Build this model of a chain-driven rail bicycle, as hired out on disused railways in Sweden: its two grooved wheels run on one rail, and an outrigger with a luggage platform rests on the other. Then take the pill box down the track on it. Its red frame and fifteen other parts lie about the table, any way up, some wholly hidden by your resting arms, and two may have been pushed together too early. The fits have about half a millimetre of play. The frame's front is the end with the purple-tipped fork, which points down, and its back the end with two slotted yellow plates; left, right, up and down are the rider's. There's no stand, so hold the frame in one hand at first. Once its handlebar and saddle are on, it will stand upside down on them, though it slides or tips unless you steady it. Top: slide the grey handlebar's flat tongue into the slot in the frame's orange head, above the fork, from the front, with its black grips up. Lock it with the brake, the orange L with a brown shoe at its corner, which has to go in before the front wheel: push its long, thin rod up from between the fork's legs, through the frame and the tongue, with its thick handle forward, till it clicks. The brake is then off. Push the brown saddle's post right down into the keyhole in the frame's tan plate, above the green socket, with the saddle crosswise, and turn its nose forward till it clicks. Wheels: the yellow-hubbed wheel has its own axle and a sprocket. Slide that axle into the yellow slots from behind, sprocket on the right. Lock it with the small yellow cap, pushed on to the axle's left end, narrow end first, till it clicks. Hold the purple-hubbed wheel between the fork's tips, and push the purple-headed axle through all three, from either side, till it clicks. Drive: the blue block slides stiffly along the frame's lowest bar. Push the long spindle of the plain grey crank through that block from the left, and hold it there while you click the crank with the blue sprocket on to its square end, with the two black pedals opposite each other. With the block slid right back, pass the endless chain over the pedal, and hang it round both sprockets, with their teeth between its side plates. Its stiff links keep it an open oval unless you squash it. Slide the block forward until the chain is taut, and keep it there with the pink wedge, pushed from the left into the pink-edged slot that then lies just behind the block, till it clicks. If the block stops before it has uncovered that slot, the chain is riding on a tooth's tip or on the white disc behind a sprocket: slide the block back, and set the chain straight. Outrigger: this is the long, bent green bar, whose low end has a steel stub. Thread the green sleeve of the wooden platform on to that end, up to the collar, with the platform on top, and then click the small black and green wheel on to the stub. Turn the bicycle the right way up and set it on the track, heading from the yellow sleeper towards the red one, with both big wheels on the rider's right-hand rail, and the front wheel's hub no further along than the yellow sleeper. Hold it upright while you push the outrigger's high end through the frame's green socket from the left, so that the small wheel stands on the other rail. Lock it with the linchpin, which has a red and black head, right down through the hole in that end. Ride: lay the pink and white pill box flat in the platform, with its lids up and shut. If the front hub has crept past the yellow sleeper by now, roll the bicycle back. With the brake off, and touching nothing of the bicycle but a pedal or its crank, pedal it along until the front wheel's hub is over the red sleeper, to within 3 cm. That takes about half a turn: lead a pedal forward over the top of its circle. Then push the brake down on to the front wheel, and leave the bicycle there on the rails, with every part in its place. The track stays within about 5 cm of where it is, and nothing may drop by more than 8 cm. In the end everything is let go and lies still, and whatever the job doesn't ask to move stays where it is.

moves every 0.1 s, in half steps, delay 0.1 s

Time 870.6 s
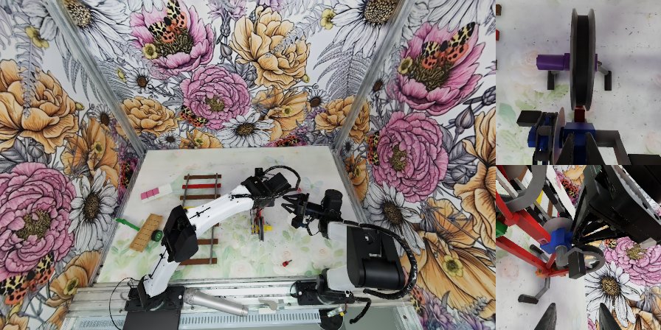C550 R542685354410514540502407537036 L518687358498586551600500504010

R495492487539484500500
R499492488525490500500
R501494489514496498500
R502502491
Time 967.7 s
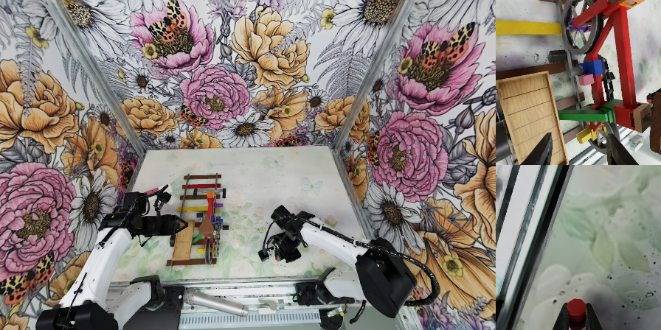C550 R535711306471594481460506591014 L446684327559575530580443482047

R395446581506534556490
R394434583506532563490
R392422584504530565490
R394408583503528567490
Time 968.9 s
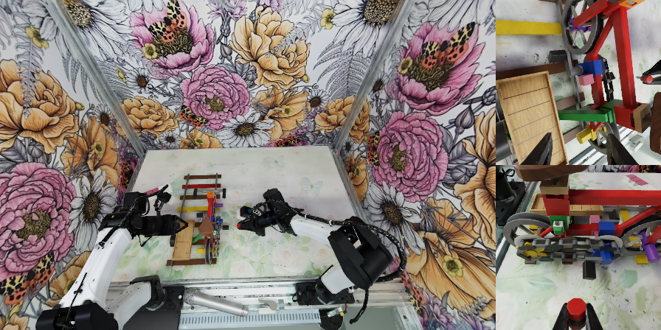C550 R496695331411545495494501600014 L446684327559575530580443482047

R415412499506486571490
R435408488507484566490
R451408478508482562490
R468416473510484553490
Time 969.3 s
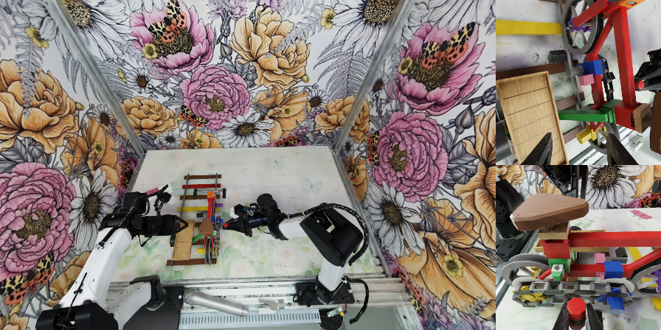C550 R484692329403521488489506599014 L446684327559575530580443482047

R480424470510484547490
R487432474512488538490
R493442481512492532490
R497452488512496524490
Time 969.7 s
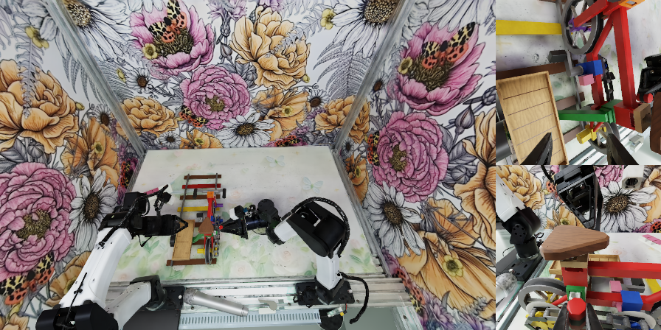C550 R480687325402505480480505598014 L446684327559575530580443482047

R497460497513498519490
R498468501512500515490
R497472503510502514490
R497476505509504512490
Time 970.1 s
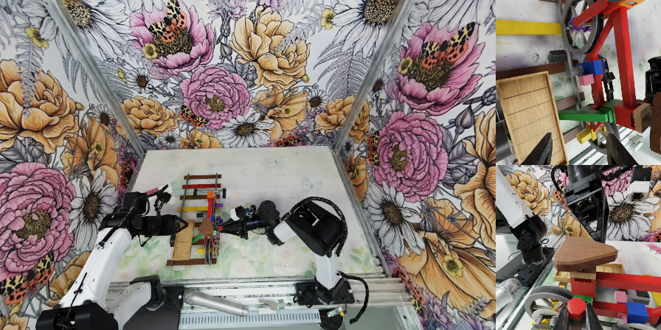C550 R480685323403501478478503597014 L446684327559575530580443482047

R497478505509504510490
R497480503508502508490
R499486504506502507490
R497490505505502505490
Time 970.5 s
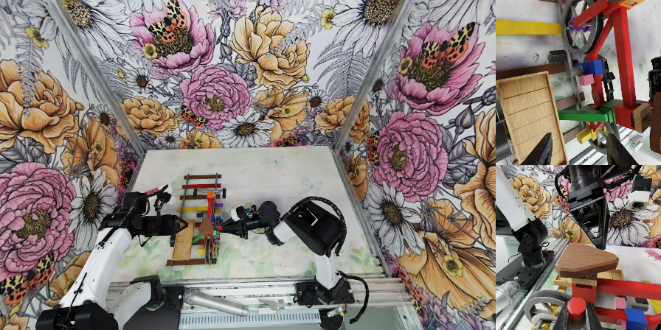C550 R480683323403498477477500597014 L446684327559575530580443482047

R497494505
R497498505
R497500505
R499500504
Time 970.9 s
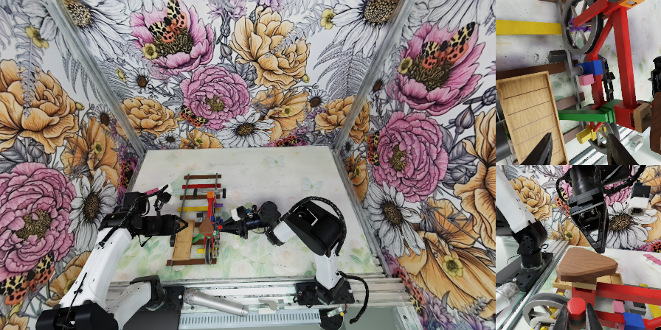C550 R480682323403497478478498597014 L446684327559575530580443482047

R499500504
hold
hold
hold
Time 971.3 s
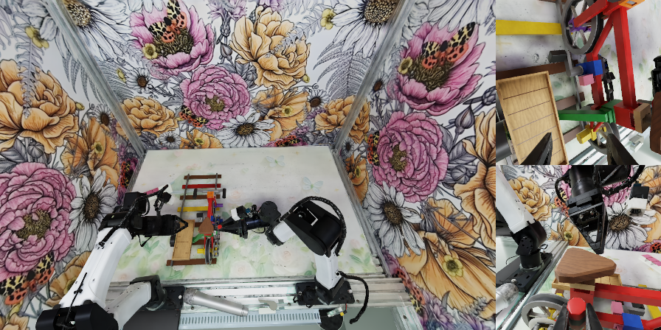C550 R480681324403497478478498598014 L446684327559575530580443482047

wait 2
R496502501498502501490
R494502500
R487502499
R483496496497502503490
R487494497
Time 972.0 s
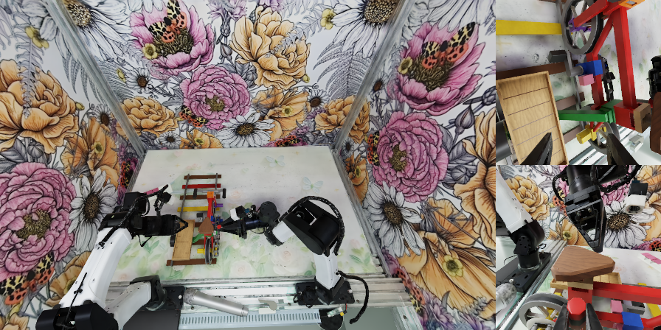C550 R479682324402497479479499598014 L446684327559575530580443482047

R491494498
R494492500
R496492499
R497494497
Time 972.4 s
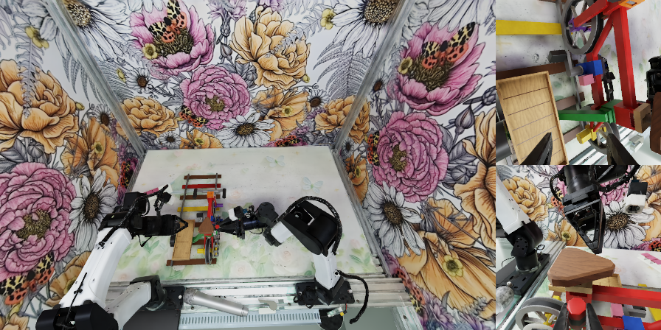C550 R477683324402497480480499598014 L446684327559575530580443482047

R499494496
R499494496
R499494496
R499494496
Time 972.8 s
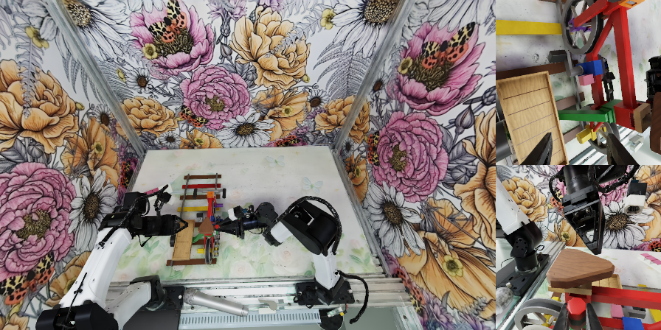C550 R477682324402496480480500598014 L446684327559575530580443482047

R499496498
hold
hold
hold
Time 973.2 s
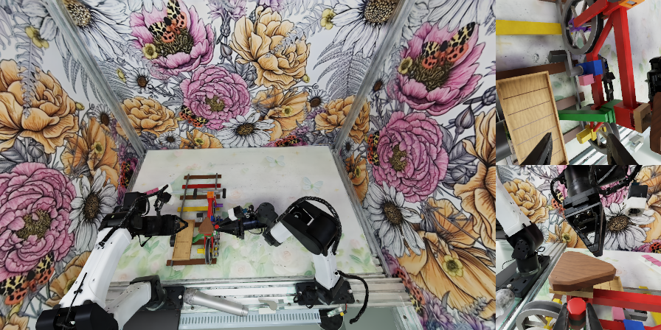C550 R477682324402496480480500598014 L446684327559575530580443482047

hold
R499498498
R497498497
R493496498
R489496497
R487496499
R485498500
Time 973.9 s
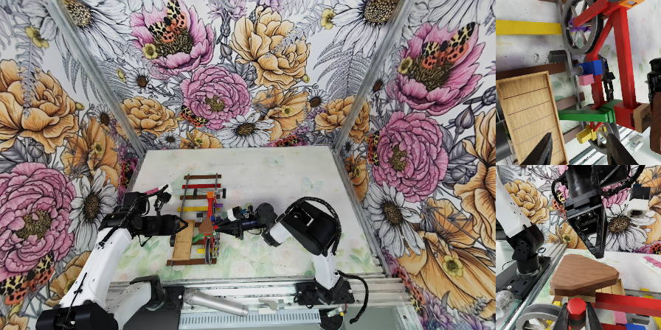C550 R476681323402495479479499598014 L446684327559575530580443482047

R488502503
R490504503
R495504503
R497504503
